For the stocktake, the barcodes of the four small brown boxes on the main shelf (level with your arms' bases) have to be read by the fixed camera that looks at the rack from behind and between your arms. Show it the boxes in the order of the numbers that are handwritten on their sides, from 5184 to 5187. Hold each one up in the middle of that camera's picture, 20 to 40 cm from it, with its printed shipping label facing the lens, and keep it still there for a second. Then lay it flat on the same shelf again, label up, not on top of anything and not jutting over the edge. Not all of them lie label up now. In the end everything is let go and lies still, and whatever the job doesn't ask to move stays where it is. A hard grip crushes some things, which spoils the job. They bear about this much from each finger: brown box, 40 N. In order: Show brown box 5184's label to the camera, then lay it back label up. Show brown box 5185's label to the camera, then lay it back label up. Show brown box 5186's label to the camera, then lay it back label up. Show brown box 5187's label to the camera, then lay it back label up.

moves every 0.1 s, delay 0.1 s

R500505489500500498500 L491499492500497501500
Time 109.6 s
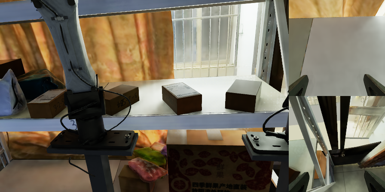C521 R654500401512556582599504483092 L462470436515555582598499483092

R500510478500499496500 L482499484499495502500
R495517459500500493500 L467497470499490504500
R487517448501500489500 L461492460501487507500
R470518444501501486500 L457488452502483509500
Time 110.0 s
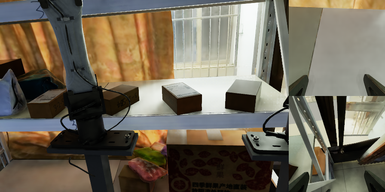C521 R655509388515558580598504479092 L451474428503561579600499497092

R459518446500502485500 L456487447501481510500
R444520458499503486500 L458489446500479511500
R438522470498503487500 L461492449498479512500
R433524486498503490500 L466499451496479510500
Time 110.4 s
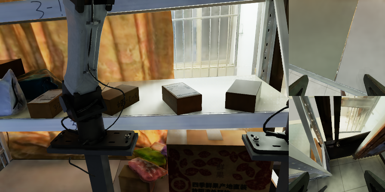C521 R638519371526558577595496470092 L434475408474565571595506530092

R433526496498504492500 L469504451495479509500
R434530506498504497500 L479524457494482503500
R436535510497504502500 L488544464494486497500
R442539515496502509500 L500561477496492491500
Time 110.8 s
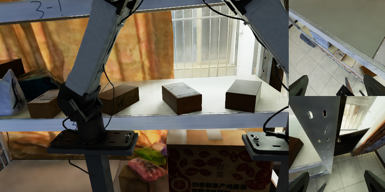C521 R612531372533560573594489467092 L424487389454572552581509558092

R446542519495500514500 L506567486499497488500
R455538519494499519500 L510569495501500488500
R466531517494501520500 L511569501503502488500
R474523516494504519500 L515569506504504488500
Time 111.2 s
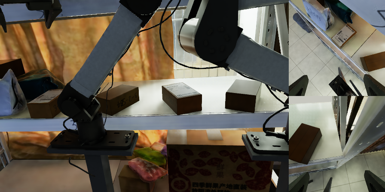C521 R595543380514568572598500481092 L427513385466581548579496561092

R476519515495506517500 L517569508505505487500
R478513515496508515500 L522566517506511488500
R480510515497510513500 L526563525507516490500
R480506516499511511500 L531546535508524494500
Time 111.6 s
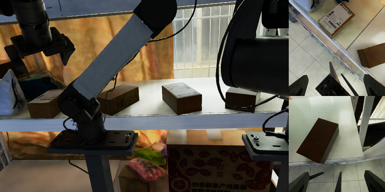C521 R584547387500571570599512488092 L434538390484583553585484550092

R480504516501512510500 L533531541508528496500
R480501516502514509500 L529513540509526499500
R480499516504515508500 L527505536508523500500
R478497515505516508500 L522499528508517500500
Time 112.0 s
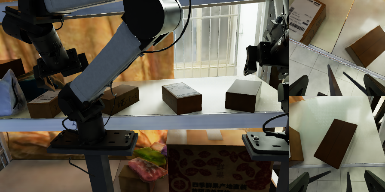C521 R571547393492569572597521491092 L442545403501579561597485519092

R478497515506517508500 L518497522506513500500
R475496513507517508500 L511497512504507498500
R474494511509516508500 L507497507503503498500
R474493508510514507500 L504498504502501498500
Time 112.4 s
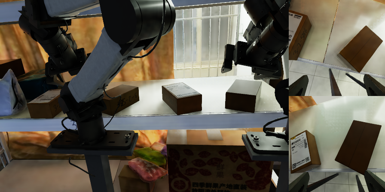C521 R558546396488565575596528491092 L445545406505578563598485511092

R476493506510511506500 L504498504502501498500
R481494503508509504500 L503498503502501498500
R486495502507507503500 L503498503503501498500
R495494503506506503500 L502498503
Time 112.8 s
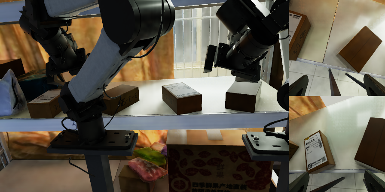C521 R548546395486561578594532492092 L445545406506577563598485510092

R501493504505506502500 L502498502
R504494503504505501500 L501498501
R503495503504504501500
R502496503503503501500
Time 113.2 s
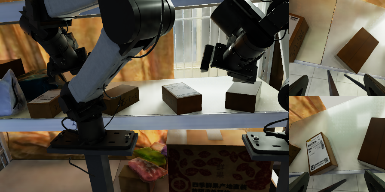C521 R548546396488559580594534489092 L446544407508576564598483509092

R502496502503503501500
R502497501
R501498501
hold
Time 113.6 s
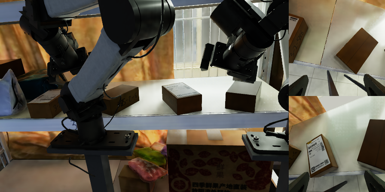C521 R548545396489557581593534488092 L446544407508576565598483509092

hold
hold
hold
L505501504502508502500
L511501508504516504500
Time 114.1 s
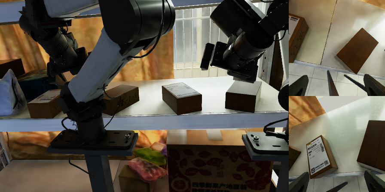C521 R548545396490557581593534488092 L446544407508576565598483508092

L518503513509527505500
L525504516512535506500
L530507517515540507500
L533509516518543508500
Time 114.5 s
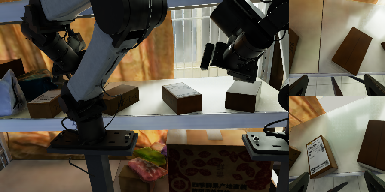C521 R548545396490557582593534488092 L451546412523571567597489479092

L532513514515539506500
L530516513512535504500
L524518512506524503500
L519520511501515501500
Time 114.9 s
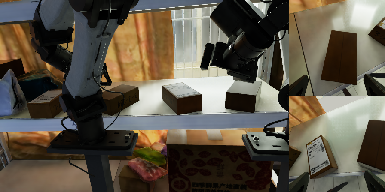C521 R548545396490557582593534488092 L459552417543565563583498445092

L514517509500508500500
L510514506500504500500
L507509502
L505505499
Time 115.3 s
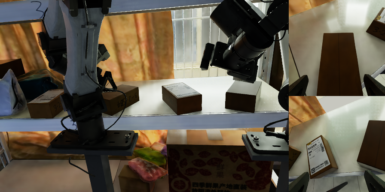C521 R548545396490557582593534488092 L462556420547564561578502438092

L503503499497499499500
L502503499
L502503499
L502503499
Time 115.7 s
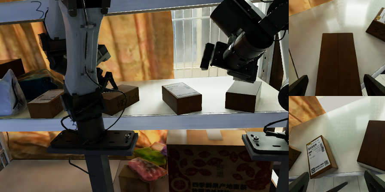C521 R548545396490557582593535488092 L462556420547564561579500438092

L502503499
L501502500
hold
hold
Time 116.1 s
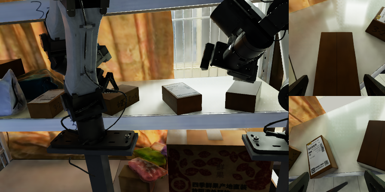C521 R548545396490557582593535488092 L463557420547565560579499439092

hold
L501503501
L503506501499500499500
L504508501
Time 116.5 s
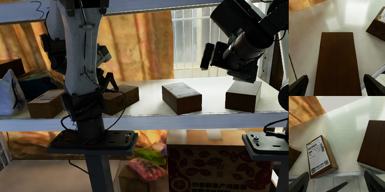C521 R548545396489557581593535488092 L463558421547565560579500438092

L504509501
L504508502
L504508502
L503509502
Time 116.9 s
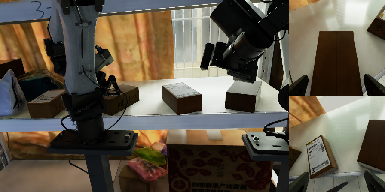C521 R548545396489557581593535488092 L464561422547565560579500438092

L503509501
L504511502
L505512504
L506514505499500500500
